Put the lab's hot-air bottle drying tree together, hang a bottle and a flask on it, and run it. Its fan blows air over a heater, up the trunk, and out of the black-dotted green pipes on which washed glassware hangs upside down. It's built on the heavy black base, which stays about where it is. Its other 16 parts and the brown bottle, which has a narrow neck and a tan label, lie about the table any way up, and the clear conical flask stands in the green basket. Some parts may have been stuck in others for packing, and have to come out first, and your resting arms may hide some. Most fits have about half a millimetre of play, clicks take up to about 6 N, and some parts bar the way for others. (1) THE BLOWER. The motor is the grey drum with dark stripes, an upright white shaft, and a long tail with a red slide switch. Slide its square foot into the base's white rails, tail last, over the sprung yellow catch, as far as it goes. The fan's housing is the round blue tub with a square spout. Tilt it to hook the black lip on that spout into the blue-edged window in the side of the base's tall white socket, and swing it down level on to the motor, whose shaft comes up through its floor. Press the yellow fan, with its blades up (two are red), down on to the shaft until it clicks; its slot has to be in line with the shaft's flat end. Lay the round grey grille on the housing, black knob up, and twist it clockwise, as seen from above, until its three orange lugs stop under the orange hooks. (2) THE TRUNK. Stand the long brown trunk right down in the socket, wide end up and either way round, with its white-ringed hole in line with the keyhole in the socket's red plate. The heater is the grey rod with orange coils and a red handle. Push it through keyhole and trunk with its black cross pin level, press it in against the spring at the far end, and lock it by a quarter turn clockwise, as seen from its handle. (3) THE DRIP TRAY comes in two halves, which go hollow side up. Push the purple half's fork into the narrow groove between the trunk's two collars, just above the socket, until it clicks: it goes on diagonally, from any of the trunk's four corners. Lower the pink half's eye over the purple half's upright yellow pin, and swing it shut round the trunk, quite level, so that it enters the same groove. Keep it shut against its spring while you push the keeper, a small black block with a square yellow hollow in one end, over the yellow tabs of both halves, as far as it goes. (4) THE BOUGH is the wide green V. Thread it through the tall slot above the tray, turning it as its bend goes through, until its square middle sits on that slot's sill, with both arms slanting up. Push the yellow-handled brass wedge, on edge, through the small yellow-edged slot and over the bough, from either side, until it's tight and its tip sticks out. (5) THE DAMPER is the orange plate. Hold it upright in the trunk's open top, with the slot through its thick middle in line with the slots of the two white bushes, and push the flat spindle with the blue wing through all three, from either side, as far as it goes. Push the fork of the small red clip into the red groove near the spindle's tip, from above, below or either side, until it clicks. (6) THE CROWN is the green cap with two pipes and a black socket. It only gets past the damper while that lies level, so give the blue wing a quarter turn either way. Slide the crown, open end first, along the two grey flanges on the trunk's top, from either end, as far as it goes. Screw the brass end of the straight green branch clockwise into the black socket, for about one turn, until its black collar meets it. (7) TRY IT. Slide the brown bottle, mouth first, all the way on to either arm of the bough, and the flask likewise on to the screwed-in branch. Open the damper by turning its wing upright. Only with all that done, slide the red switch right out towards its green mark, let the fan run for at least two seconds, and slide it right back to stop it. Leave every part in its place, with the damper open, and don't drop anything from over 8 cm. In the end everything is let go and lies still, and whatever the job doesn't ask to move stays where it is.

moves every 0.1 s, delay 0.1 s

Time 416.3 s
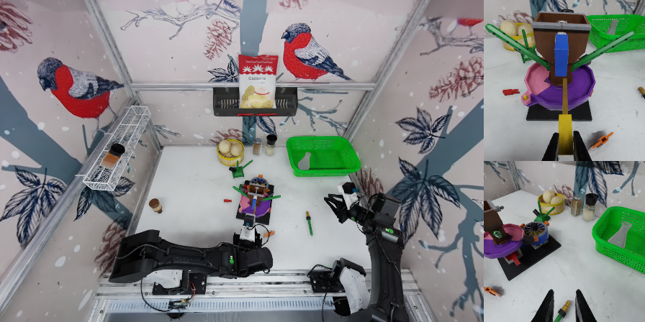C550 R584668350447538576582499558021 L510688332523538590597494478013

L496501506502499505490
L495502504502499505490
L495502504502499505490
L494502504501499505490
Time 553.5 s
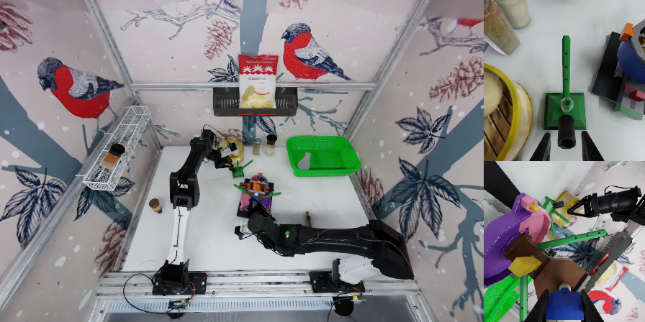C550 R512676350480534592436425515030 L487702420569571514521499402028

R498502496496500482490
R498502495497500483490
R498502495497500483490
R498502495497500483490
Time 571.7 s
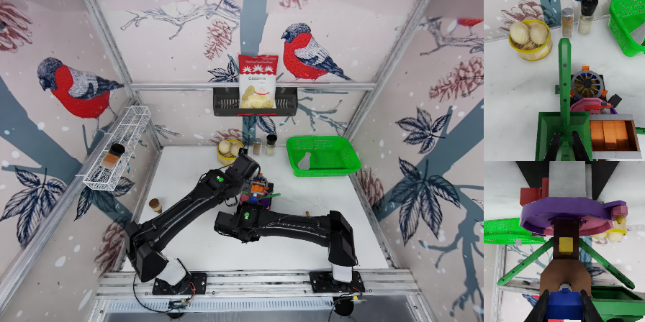C550 R511677349519552583402501522029 L500659368515571569597501478010

hold
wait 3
L503499500
L507499499
L509499498
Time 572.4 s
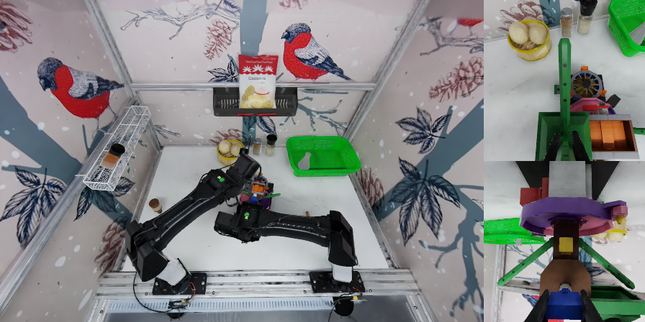C550 R511677349519552583402501522029 L501659368514571569598502478010

L511499497
L513499497
L516499497500501497491
L515500497499501495491
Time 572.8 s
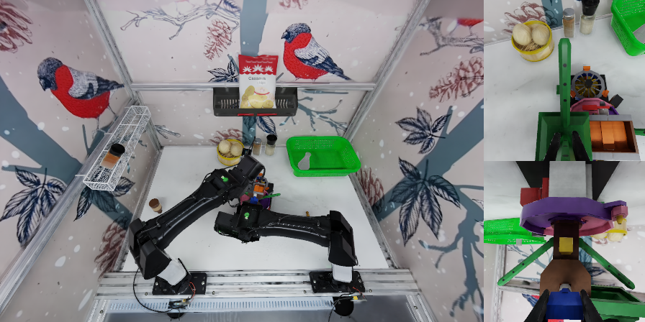C550 R512677349520552583402501522029 L501659367510570570598507479010

L517500497499501494491
L519500497499501493491
L520500497499502493491
L522500496498502493491
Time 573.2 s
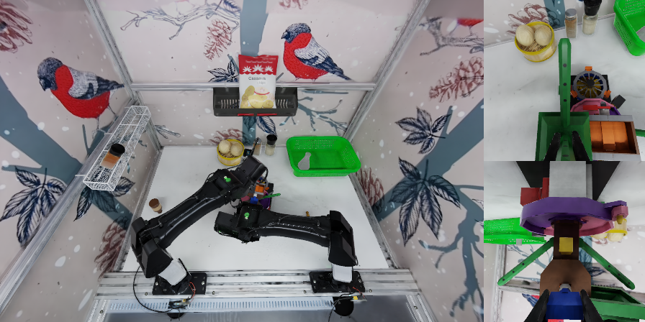C550 R512677349520552583402501522029 L502659367508570571598509481010

L524500496498503492491
L525500496498503491491
L524500496498503490491
L524500497498504490491
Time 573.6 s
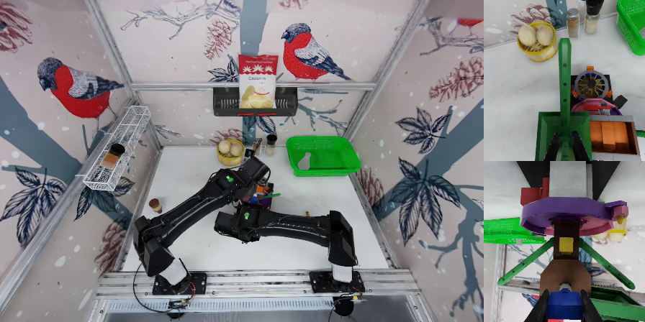C550 R512677349520552583402502522029 L502659367506570571598511482010

L524500497498504490491
L524500497498504490491
L523500497498504489491
L523500497498504489491
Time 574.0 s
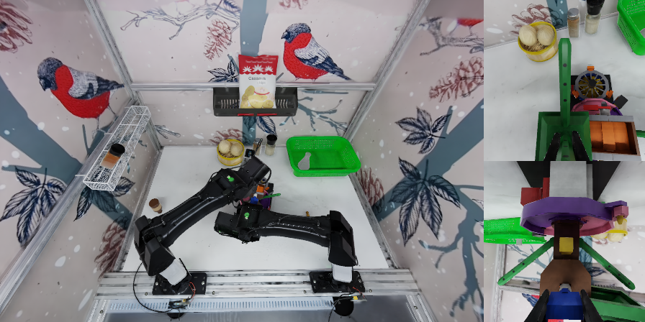C550 R512677349520552583402502522029 L502659367505570571598511482010

L522500497498504490491
L522500497498504490491
L522500497498505490491
L522500497498505490491
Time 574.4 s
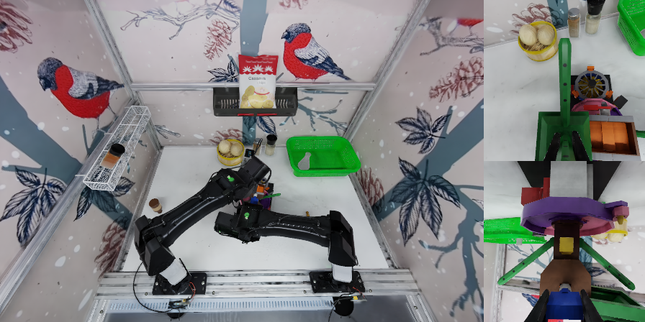C550 R512677349520552583402502522029 L502659367505570571598510483010

L522500497498505490491
L522500497498505490491
L522500497498505491491
L522500497498505491491
L522500497498505491491
L500500500500500500491
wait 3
L500500500500501498491
L499500501500502497491
L498500501500503496491
L497501501500503494491
L496501502500504493491
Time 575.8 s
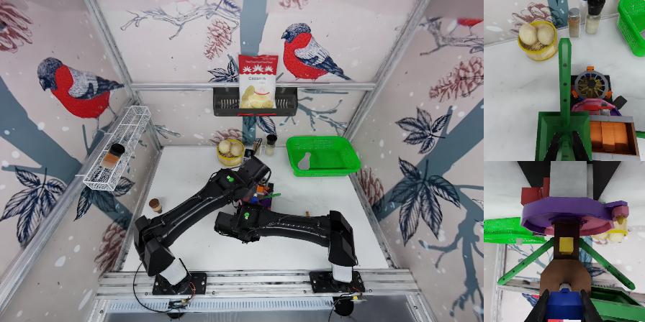C550 R512677349520552583402502522029 L502659367508570571598507483010

L494500502500504494491
L494499502500505495491
L489498503501504497491
L483498502
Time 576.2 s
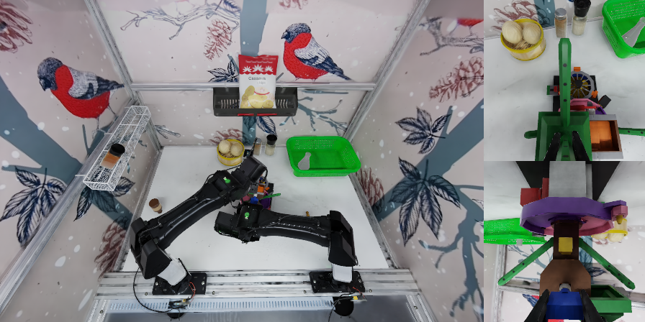C550 R512677349520552583403501522029 L505660366518570569597497478010

L482497502502500502491
L483497502502500504491
L483497502503499504491
L483497502503499504491
L483497502503499504491
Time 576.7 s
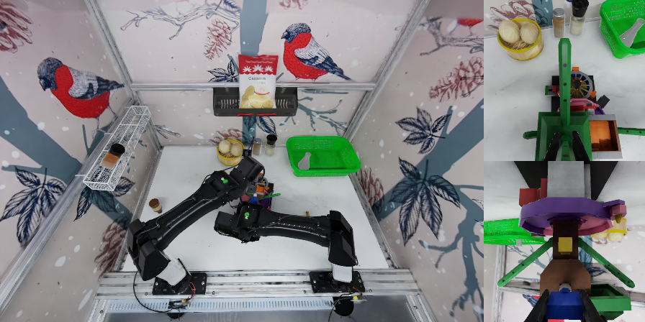C550 R511677349519552583403500522029 L505660367520570569597495477010

L484497502502499504491
L485497501501499505491
L486497501501499505491
L486497501501498504491
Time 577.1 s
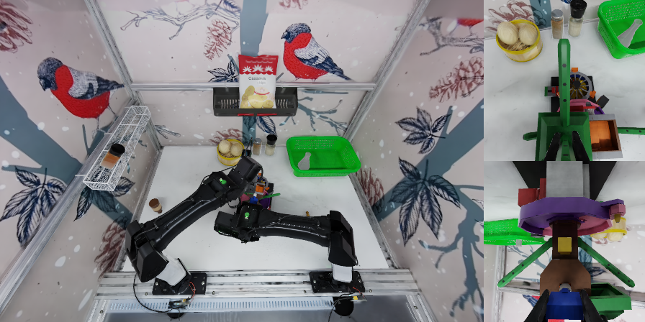C550 R511677349519552583403500522029 L504660367521570569597496475010

L487497500501497504491
L494498499501498502491
L498498499
L500498499
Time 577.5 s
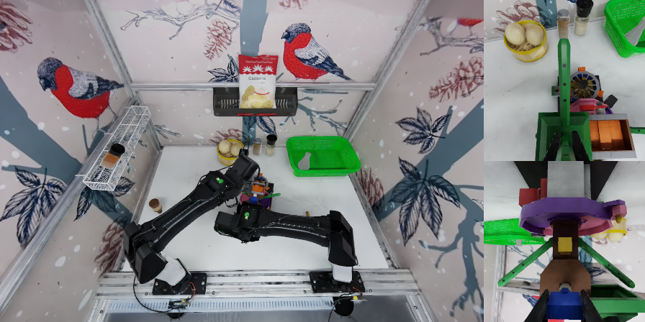C550 R511677349519552583403501522030 L501660367517570569597499476010

L501498499
L501498498
L503499499
L505501500
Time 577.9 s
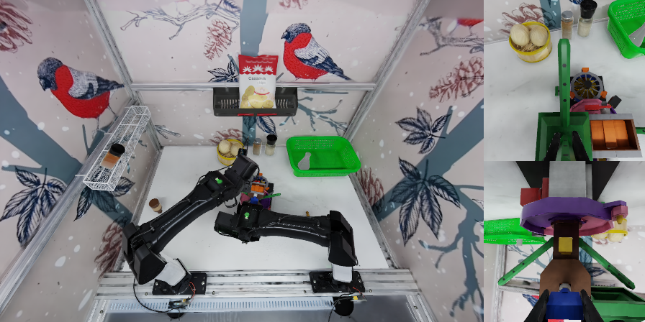C550 R512677349520552583403501522030 L499658367516569571598500478010

L506504501
L506505501
L506505501
L505506501
L504507502
L503507503498500498491
L501508503
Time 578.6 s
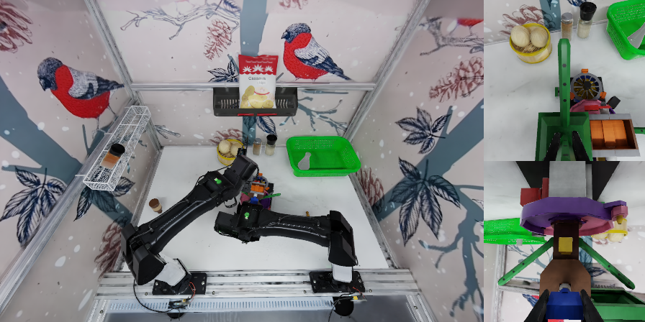C550 R512677349520552583403501522030 L499658367516569571598500478010

L504508501
L506508501
L506508501
L505508501
L505507501
L505507501
L504507501
L504506501
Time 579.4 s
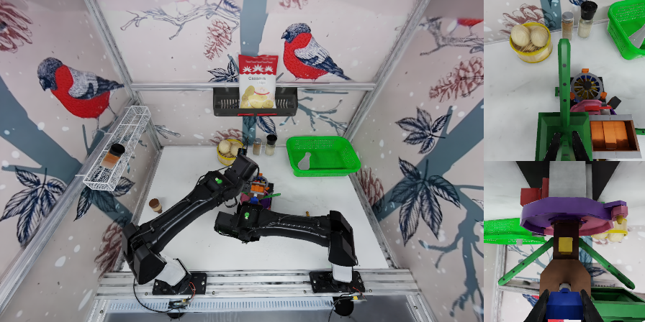C550 R512677349520552583403501522030 L500659368516569570598500478010

L503503500
hold
hold
L497501500
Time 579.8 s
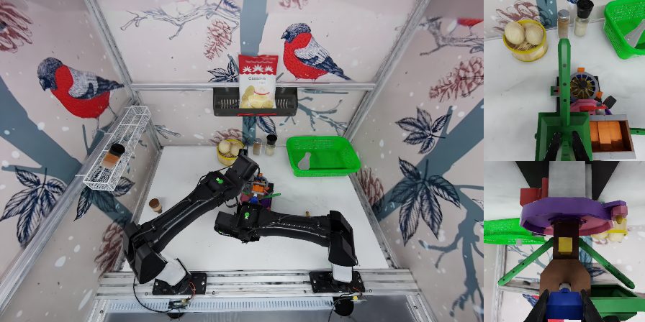C550 R512677349520552583403501522030 L501660368518570569597497477010

L497501500
L497501500
L497501500
L497501500
L498501500
L498501500
L498501500
L499500500
L501500499500500502491
L502500499
L503500499
L504500499
L505500499
